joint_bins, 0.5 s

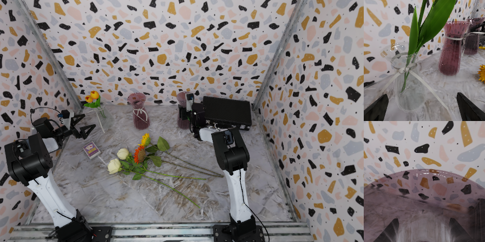R joints 19 130 84 36 -1 1, 608 -102 161, 93 33 -18, 33 -94 -2, 67. L joints 29 124 72 32 72 19, 501 406 143, 73 -68 -9, -68 -73 0, 97. Camera -132 -60 888, 65 -2 -76, -1 -100 2

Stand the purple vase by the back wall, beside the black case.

128 134 126 136 128 127 68 128 128 128 128 128 128 255
